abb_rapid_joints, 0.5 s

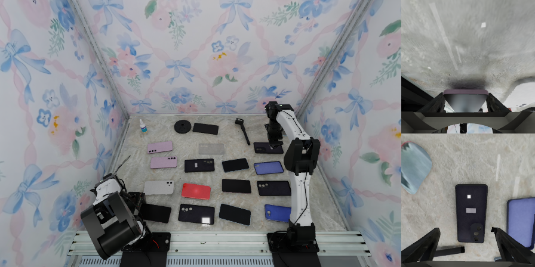R joints 2 141 134 -80 13 94, 488 -324 79, 5 -23 -97, -100 2 -5, 91. L joints 37 75 33 -60 13 -44, 122 349 26, -4 -31 -95, 99 -14 0, 68. Camera -117 75 885, 63 0 -78, 0 -100 0
T_ROB_R: MoveAbsJ [1.9,141.2,134.1,-80.4,13.1,93.6], vmax, fine, tool0;
T_ROB_R: g_MoveTo 91.0;
T_ROB_L: MoveAbsJ [36.9,75.5,33.3,-60.2,12.9,-43.6], vmax, fine, tool0;
T_ROB_L: g_MoveTo 68.3;

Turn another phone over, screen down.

T_ROB_R: MoveAbsJ [3.6,112.6,88.6,-32.3,-18.7,91.2], vmax, fine, tool0;
T_ROB_R: g_MoveTo 91.9;
T_ROB_L: MoveAbsJ [25.1,66.1,44.8,-73.3,27.7,-45.8], vmax, fine, tool0;
T_ROB_L: g_MoveTo 27.5;
